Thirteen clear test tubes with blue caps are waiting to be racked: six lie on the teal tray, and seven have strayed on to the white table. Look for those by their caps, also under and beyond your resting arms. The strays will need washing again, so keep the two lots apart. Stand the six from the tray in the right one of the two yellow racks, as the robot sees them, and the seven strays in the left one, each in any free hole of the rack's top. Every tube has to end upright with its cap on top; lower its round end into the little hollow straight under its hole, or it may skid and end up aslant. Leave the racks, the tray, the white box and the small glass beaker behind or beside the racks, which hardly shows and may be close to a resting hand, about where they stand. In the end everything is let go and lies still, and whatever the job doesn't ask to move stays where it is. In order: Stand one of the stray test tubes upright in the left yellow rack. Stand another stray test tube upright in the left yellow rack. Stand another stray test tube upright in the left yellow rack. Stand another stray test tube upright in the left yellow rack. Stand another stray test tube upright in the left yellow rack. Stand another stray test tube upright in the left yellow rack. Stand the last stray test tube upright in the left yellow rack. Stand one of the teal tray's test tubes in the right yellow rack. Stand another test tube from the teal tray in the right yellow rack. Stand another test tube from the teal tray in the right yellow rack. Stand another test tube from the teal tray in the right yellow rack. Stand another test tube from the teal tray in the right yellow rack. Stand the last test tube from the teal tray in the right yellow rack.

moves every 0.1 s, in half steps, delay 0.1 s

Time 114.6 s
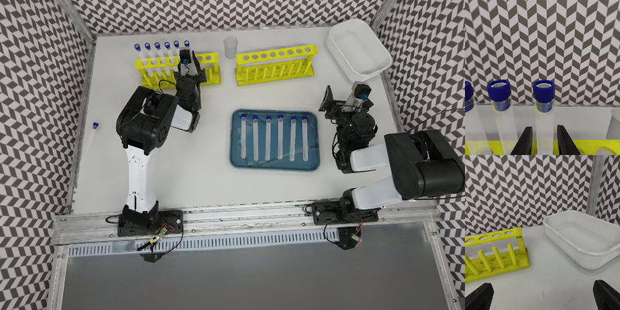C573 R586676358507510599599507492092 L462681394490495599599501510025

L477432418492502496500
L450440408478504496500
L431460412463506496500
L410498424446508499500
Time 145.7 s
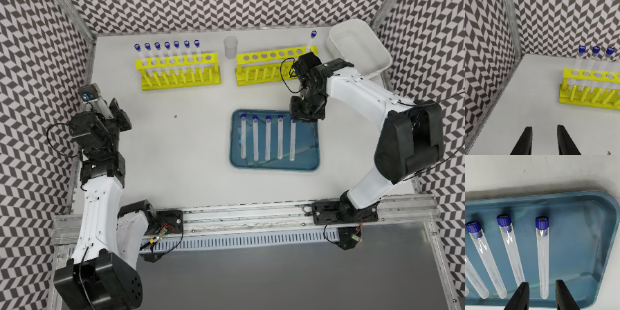C573 R554693337494600496599506489026 L412662338477534591597500525025

R498498504
hold
hold
hold
R498510501497500500514
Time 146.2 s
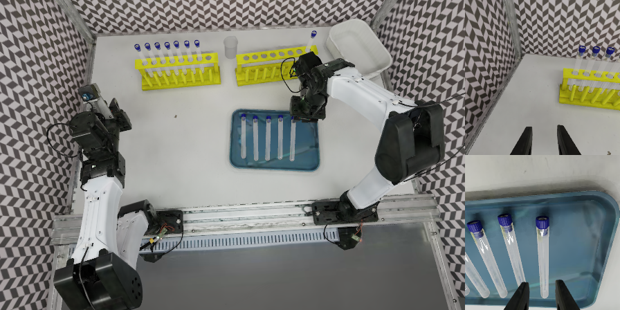C573 R554693337493600497599506489026 L412662338477534591597500525025

R498520501493498497514
R499544498488498494508
R499568498481498491500
R497580500481498491500
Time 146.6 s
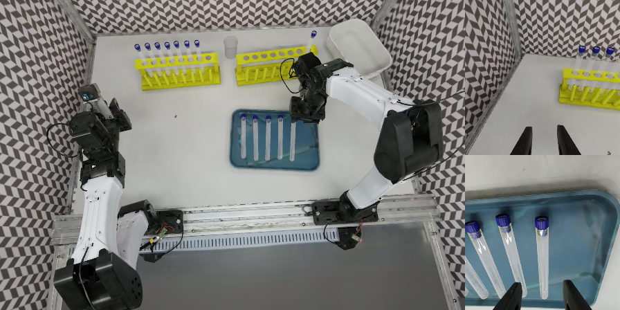C573 R553696337495600493599504489039 L412662338477534591597500525025

R497578500483498493500
R498558501488498494500
R500546500490498497500
R499532498493498497500
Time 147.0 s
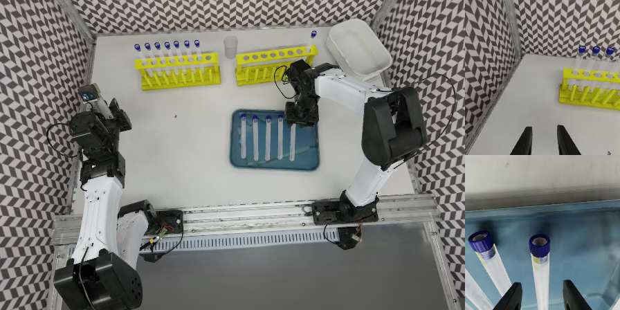C573 R553705337498599487599501489039 L412662338477534591597500525025

R500522497495498496500
R502518496495498496500
R503518493493498497500
R504518495493498497500
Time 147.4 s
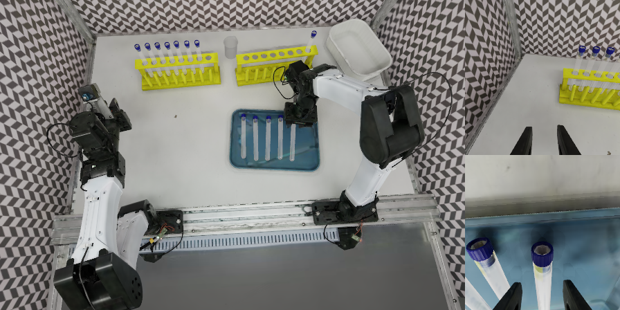C573 R553706338497599488599501490039 L412662338477534591597500525025

R504518495493500497500
R504514495493500497500
R502508499
hold
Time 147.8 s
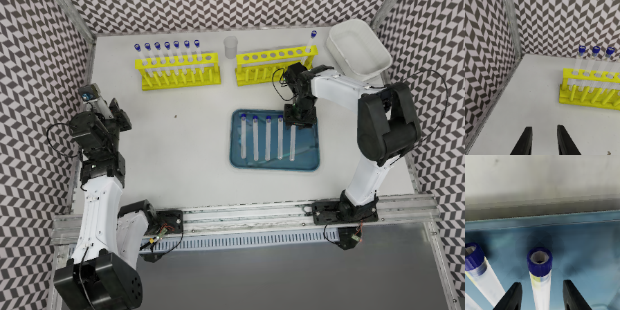C573 R553708337499599485599500490039 L412662338477534591597500525025

hold
R501496502
R501496502
hold
R500498500500500500461
R500498500500498500461
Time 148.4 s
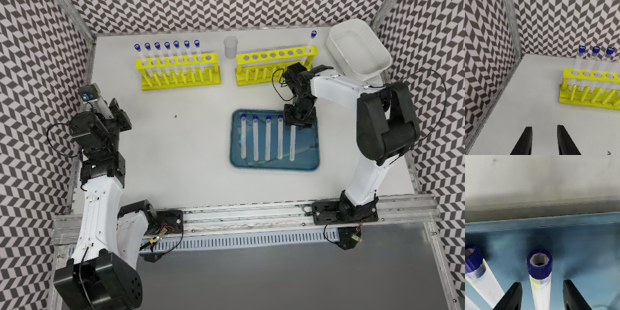C573 R553708337499599485599500490018 L412662338477534591597500525025

R500500500500500500482
R500500500500500500485
R500480503503500500485
R497460507506500501485
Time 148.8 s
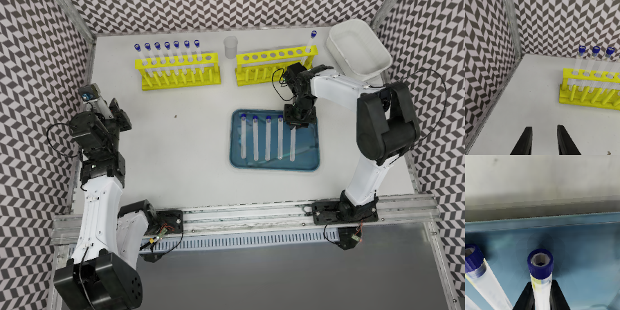C573 R553708337499599484600500490015 L412662338477534591597500525025

R499422520516498501490
R500388532526496502490
R504364565552494500490
R508356595573492500490
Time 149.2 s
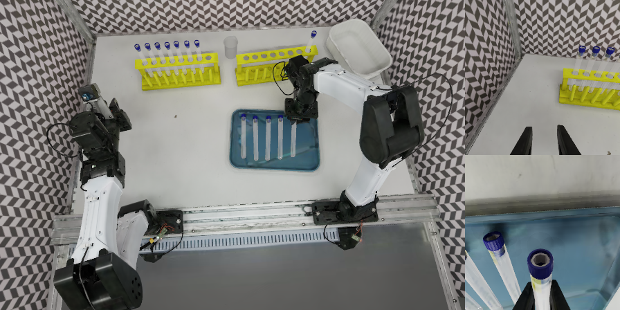C573 R552696342497600494600503491015 L412662338477534591597500525025

R515360619594492498490
R515364641610492496490
R518364651621492498490
R518362648624492499490
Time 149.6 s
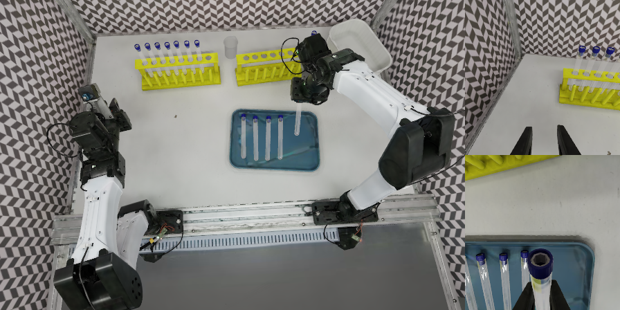C573 R553677357495593536600505499015 L412662338477534591597500525025

R521360644622494500490
R522350643623496502490
R521352632620494504490
R521354617617492506490
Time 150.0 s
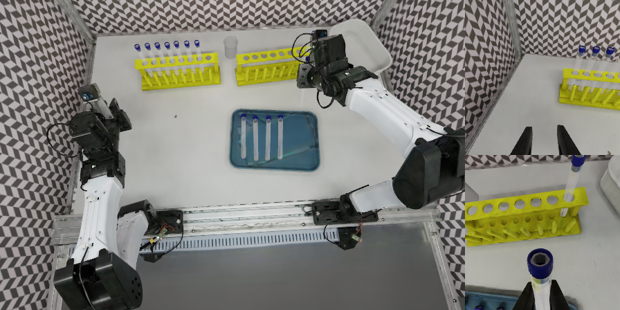C573 R557667373493567574600503507015 L412662338477534591597500525025

R520360601608492507490
R515360587602490507490
R501380582585490506490
R495406577567490505490
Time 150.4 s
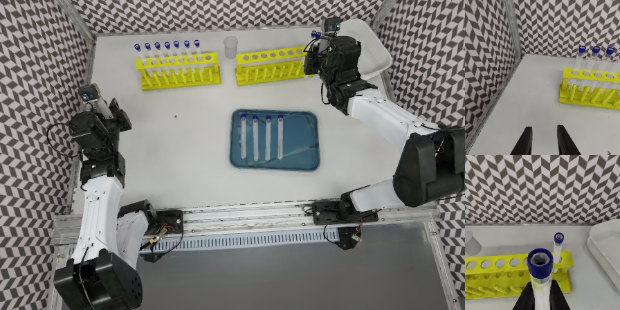C573 R561656387490533594599500510015 L412662338477534591597500525025

R491442557544492503490
R492460545529494504490
R493450529525496504490
R494442519523498506490
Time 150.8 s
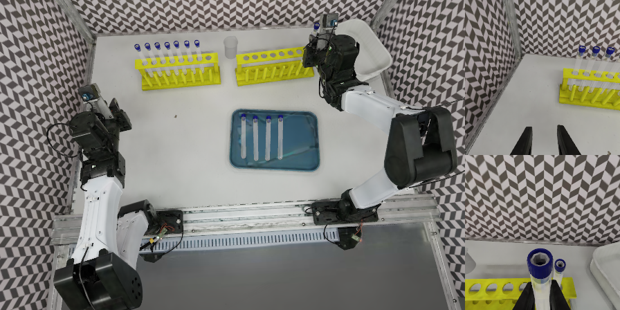C573 R560659394488527595599498513015 L412662338477534591597500525025

R498440511523498506490
R500442510522500507490
R500446510522500507490
R500446510522500507490
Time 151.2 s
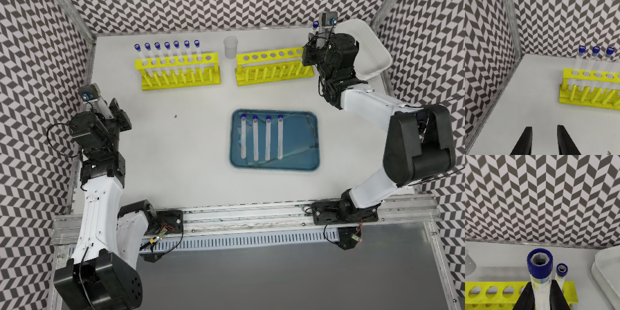C573 R560658394487526596599498514015 L412662338477534591597500525025

R501448509519500506490
R500458507516500506490
R500470503512500504490
R498480501507500503490
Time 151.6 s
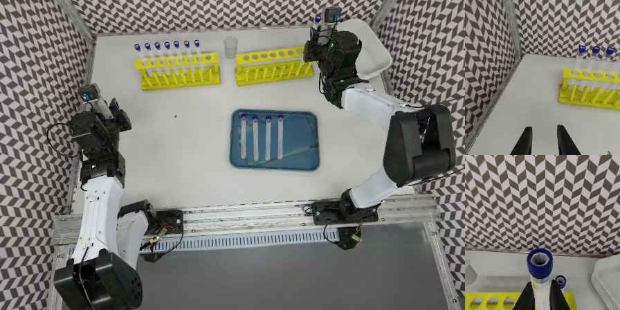C573 R560653395487519597599499514015 L412662338477534591597500525025

R499490498
R499496498
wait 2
R492500513
R485504528500498500490
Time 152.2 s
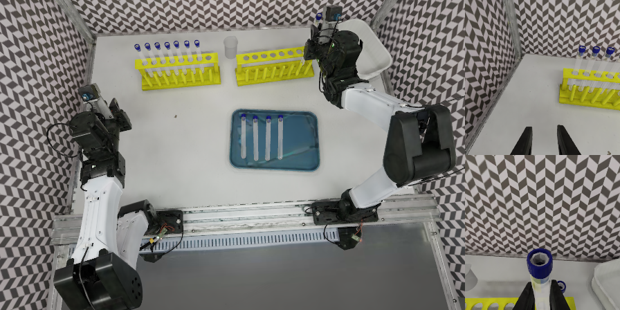C573 R560651396487517598599499514015 L412662338477534591597500525025

R481516543
R481544550
R486570529492498499490
R493578507492498499490
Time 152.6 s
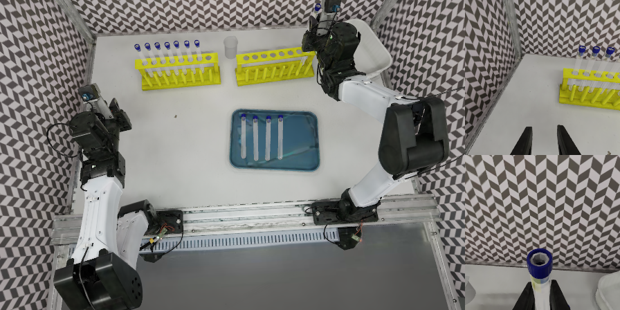C573 R558652402486515598599499514015 L412662338477534591597500525025

R495576496
R498580494
R498592497494500499490
R498598497492500499490
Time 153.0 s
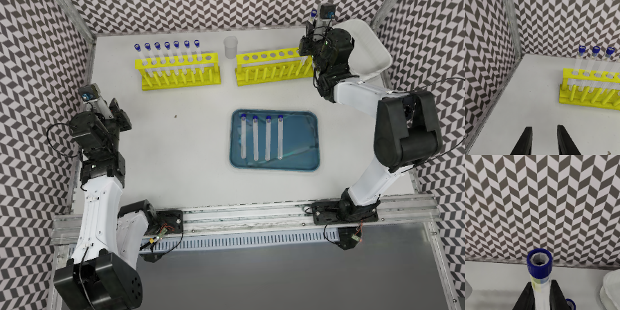C573 R558658403486515598599500514015 L412662338477534591597500525025

R498594497493500497490
R499590496
R498586494
R500588493
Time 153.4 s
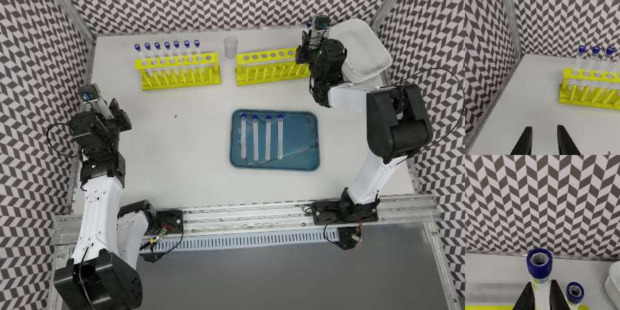C573 R558668403486515598599500514015 L412662338477534591597500525025

R499576498
R497568502
R497552502
R497540500
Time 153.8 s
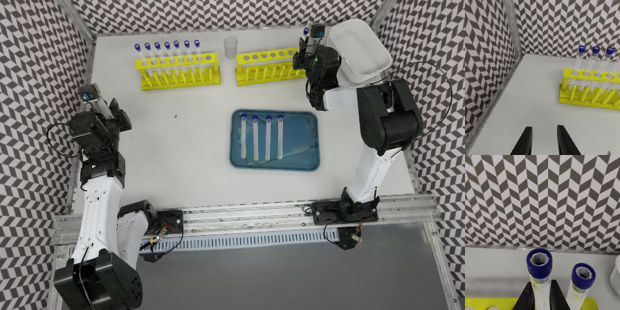C573 R557675404486516598599500514015 L412662338477534591597500525025

R499530498
R499526498
R498528497
R498528497
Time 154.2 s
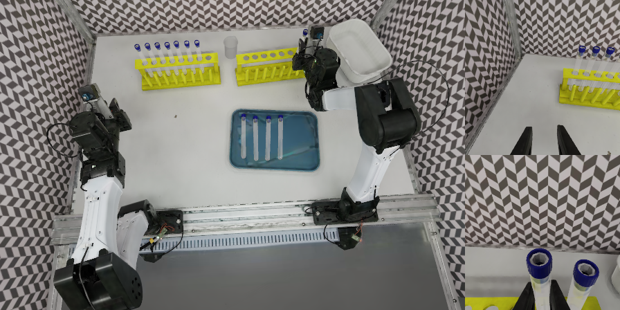C573 R557676404486516598599500514015 L412662338477534591597500525025

R499522496
R498514497
R498508497
R498508497
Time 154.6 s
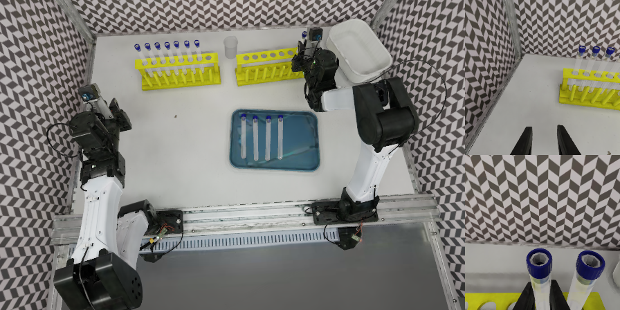C573 R557678404486517597599499515015 L412662338477534591597500525025

R498506497
R499508496
R499506496
R500506497
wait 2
R500500500501500502514
R500500500501500502510
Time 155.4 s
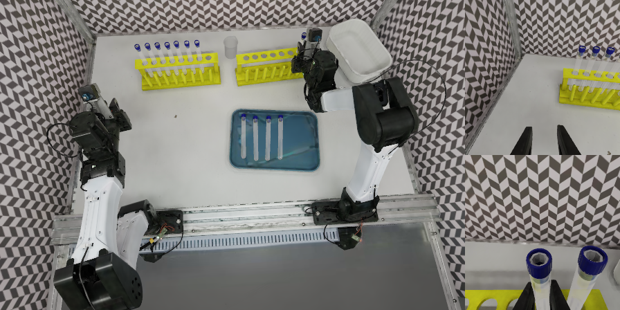C573 R557678403486518597599499515016 L412662338477534591597500525025

R502480486503500500509
R503462473504500502500
R505450441497502502500
R504426419494504502500
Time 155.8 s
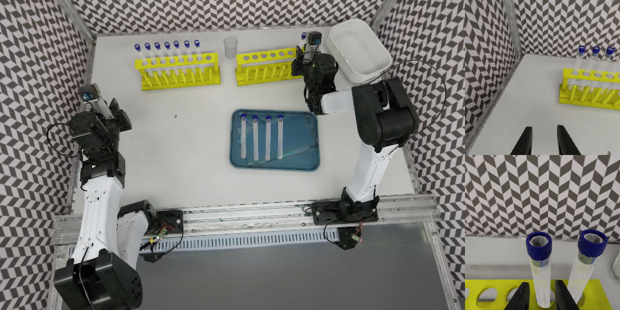C573 R558680399485521597599499515025 L412662338477534591597500525025

R497426412480506502500
R492446415464510501500
R490494419443514499500
R492536415428516494500
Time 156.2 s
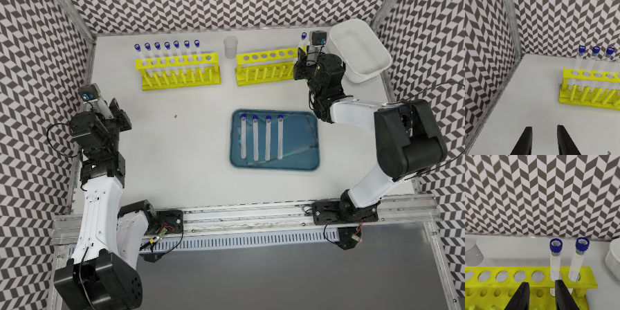C573 R554667386484528595599501516025 L412662338477534591597500525025

R494562411417518493500
R498568403411518492500
R498562389408518494500
R499552376405518493500
